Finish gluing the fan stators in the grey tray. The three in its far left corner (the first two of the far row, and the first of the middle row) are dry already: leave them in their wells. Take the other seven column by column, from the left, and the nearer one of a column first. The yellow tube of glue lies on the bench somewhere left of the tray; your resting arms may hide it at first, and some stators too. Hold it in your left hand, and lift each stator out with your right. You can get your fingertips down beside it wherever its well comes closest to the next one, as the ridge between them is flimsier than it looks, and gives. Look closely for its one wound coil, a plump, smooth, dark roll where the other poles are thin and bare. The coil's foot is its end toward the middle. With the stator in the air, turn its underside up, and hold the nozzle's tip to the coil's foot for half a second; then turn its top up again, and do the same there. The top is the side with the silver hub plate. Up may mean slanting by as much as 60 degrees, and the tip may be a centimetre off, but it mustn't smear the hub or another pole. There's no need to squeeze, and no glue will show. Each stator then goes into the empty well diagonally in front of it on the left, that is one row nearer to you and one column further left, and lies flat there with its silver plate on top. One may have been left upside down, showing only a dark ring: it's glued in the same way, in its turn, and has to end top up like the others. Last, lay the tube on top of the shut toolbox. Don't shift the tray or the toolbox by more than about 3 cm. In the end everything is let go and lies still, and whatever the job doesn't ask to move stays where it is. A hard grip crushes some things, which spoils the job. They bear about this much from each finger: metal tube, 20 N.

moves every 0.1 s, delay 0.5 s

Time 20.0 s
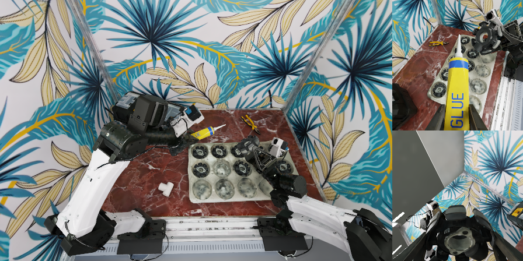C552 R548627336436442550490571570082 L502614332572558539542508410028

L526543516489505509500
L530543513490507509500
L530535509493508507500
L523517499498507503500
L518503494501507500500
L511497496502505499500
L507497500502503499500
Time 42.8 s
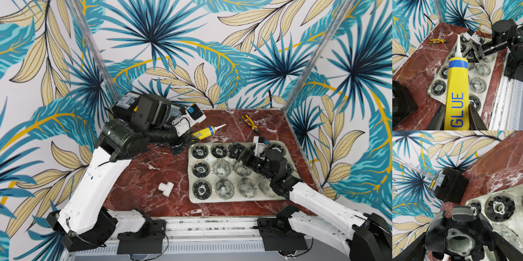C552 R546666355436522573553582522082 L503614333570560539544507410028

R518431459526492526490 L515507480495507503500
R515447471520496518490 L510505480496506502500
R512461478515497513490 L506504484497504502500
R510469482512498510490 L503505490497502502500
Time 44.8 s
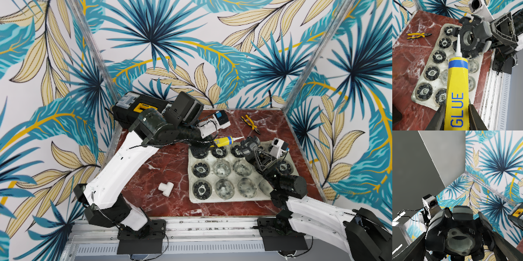C552 R549627335436441550490570570082 L518621330567570523532500405028

L507499486500505499500
L507499485500505499500
L504499490500503500500
L501499495
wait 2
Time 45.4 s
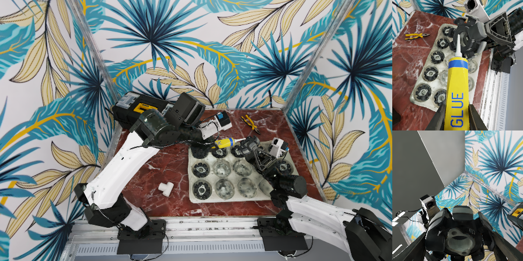C552 R548627335436442550490571570082 L520621328568570520529500404028

L499499500
hold
hold
hold
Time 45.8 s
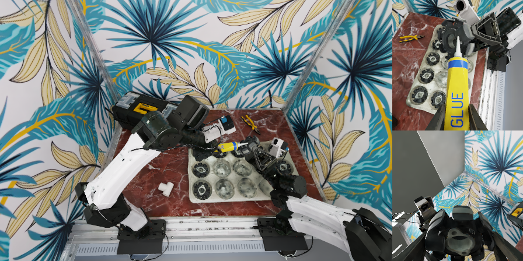C552 R548627336436442550490571570082 L521621325568571518526500403028

hold
L499498500
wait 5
L490500502
L480500503
R498504505495501497490 L467502502496498497500
R496508510490502494490 L457504499493496495500
R493521522476505483490 L471510487483490489500
R488537534463507474490 L491514477476486483500
R487559543450511462490 L511519471467479477500
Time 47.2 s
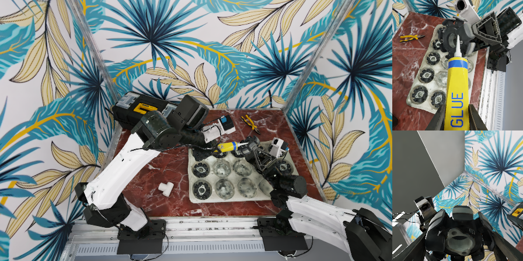C552 R548627335436442550490571570082 L520621326568571519527500404028

R487582549440512453490 L522517473463473473500
R491604546432513444490 L528513476462468470500
R499612536429512438490 L529509480461464469500
R511610520429510435490 L527507485461461469500
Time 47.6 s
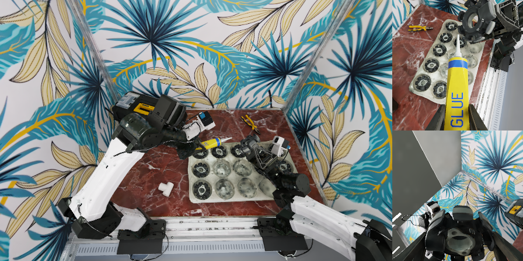C552 R548624337433451555496577563082 L507624326569569521540487409028

R522604505430508433490 L526506489460458469500
R533595490432504432490 L526508493460457468500
R542584476434501432490 L525510496459456468500
R545567468442498440490 L525514506464461469500
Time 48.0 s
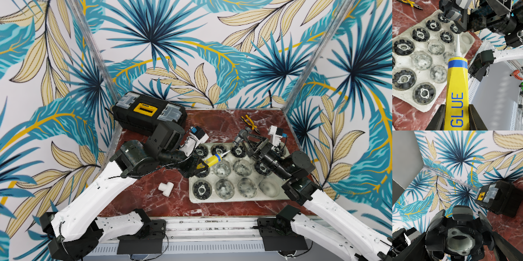C552 R544634350431505572530593523082 L512635313578561515554448434028

R547553461450496448490 L525517514469467470500
R543536460464495462490 L524517524479477474500
R536521464475496474490 L524513528488487478500
R527511472485497483490 L526502529495493483500
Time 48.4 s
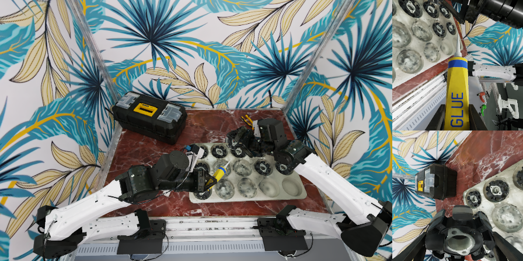C552 R544656358459576550574560471082 L519643304584550521554418479028

R519507480490497488490 L527496528499496487500
R515508486492498490490 L523489518501499490500
R512508488493498492490 L517488512501500492500
R511509490494498492490 L510486507502501493500
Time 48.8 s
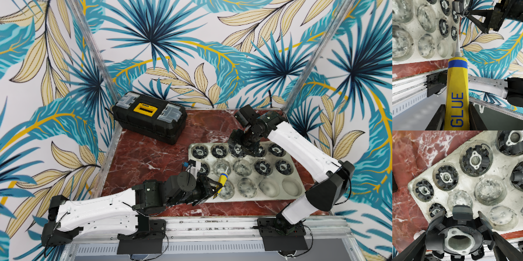C552 R551666354489597519589519458082 L524653306585542530541409512028

R510508491495498493490 L507485504502501494500
R507506493496499495490 L505486503502501495500
R505504494497499497490 L505487502502500495500
R502503496 L504489502502500496500
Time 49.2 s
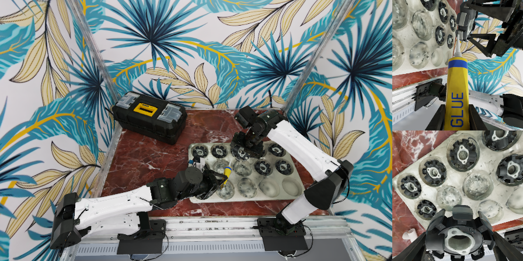C552 R554666350494599514590511458082 L531657314586538535533407518028

R501502498 L504490503502500496500
R500502499 L503491502502500497500
R500502499 L502493502
R500502499 L501496501
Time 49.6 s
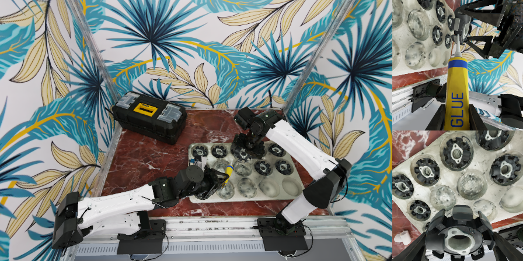C552 R556668349499599510591505459082 L532656315586536535532407518028

hold
hold
hold
hold
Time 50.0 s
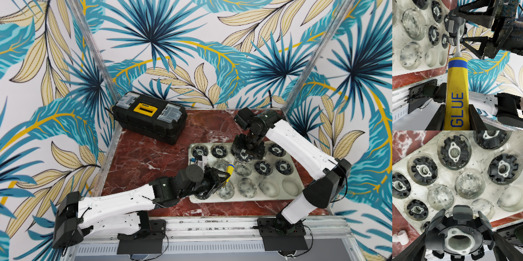C552 R557668348500600509591504460082 L533654315587534535529406517028

hold
hold
hold
L504501504
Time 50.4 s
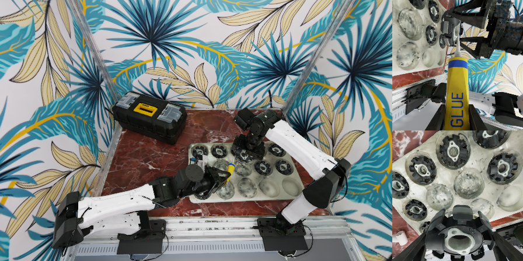C552 R557668348501600508591503460082 L533653315588532535528405516028

L508501508499499501500
L517500517498498502500
L524498523498497503500
L523497521499497502500
L518498516499498502500
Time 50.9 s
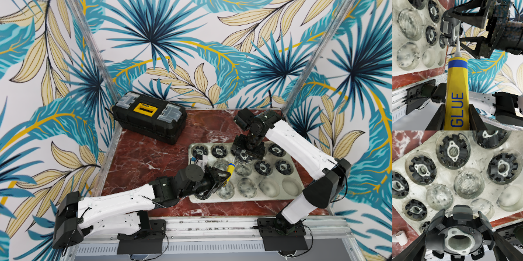C552 R557669348501600509591503460082 L533653315588532535529406516028

L508500507
L503500503
hold
L500502499
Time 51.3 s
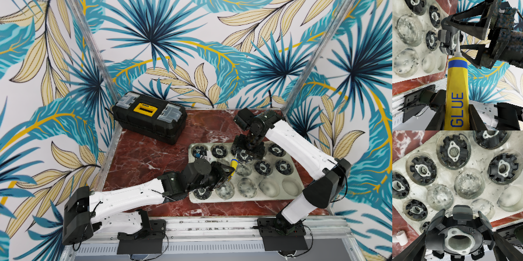C552 R557669348500600509591503460082 L539654322585536538531407518028

L500502499
L500502499
L500502499
L499502499
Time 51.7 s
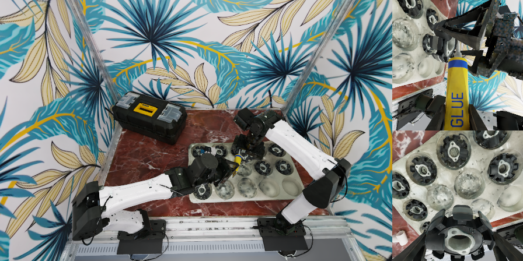C552 R557669348500600509591503460082 L542653325585537539532407519028

L500502499
L500502499
L499502499
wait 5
L500502500
L501504500499500501500
L501506501
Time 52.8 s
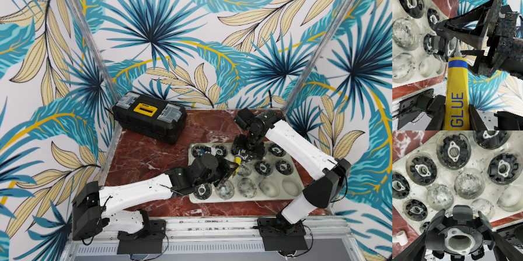C552 R557669348500600509591503460082 L542654325584537539532407519028

L502508501
L502508501
L501506501
L500504501
L500503501
L500503501
L500503501
L500503501
L500503501
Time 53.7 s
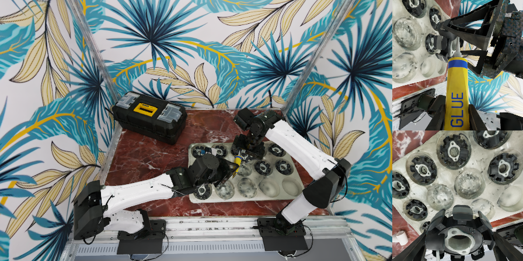C552 R557669348500600509591503460082 L542655325584538538533408520028

L500504501
L500503501
L500502500
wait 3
L498496499
L496492498501500499500
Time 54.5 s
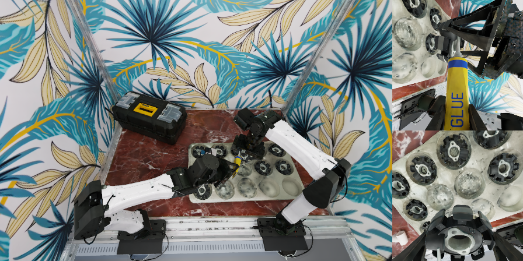C552 R557669348500600509591503460082 L542656325584539538533408520028

L486492488502501497500
L477491478502503495500
L464490464503505494500
L460487455503506493500
L462475459506505501500
L463466469509501510500
R499501499 L465458492521502522500
R497503498500499500490 L463453508533504531500
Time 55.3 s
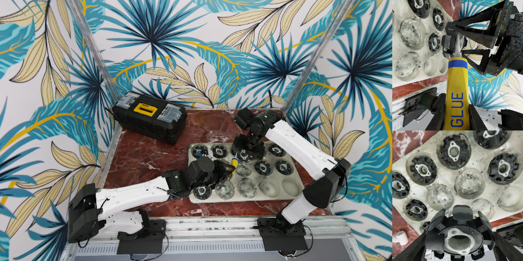C552 R557669348500600509591503460082 L536656320585536538531407519028

R489516488499493499490 L461460523544511538500
R482527478498487499490 L460474532550517544500
R471545464496478499490 L461486533552524547500
R462555458496473500490 L463488526550531548500
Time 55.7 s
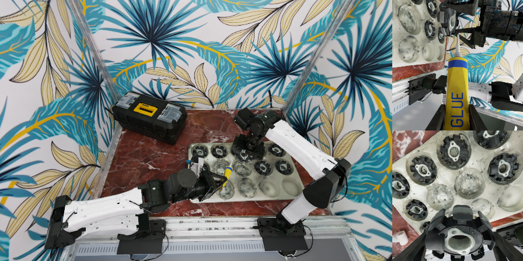C552 R557669348500600509591503460082 L527644307588533533532406509028

R459558459496472501490 L465483518548537545500
R459557464497473502490 L466477513547541542500
R468550480499481503490 L469479507542540537500
R476548491500487503490 L473482502538539533500
